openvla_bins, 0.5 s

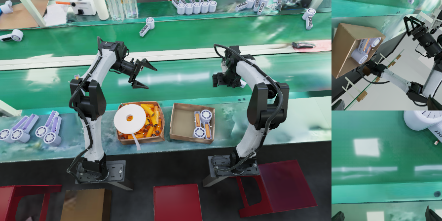R 298 -131 958, 1 24 97, 100 -4 -1, 88. L -72 -149 854, 90 35 26, 43 -78 -44, 91. Camera 899, -2 -46 -89

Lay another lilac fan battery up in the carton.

154 103 146 144 119 113 246 128 128 128 128 128 128 254
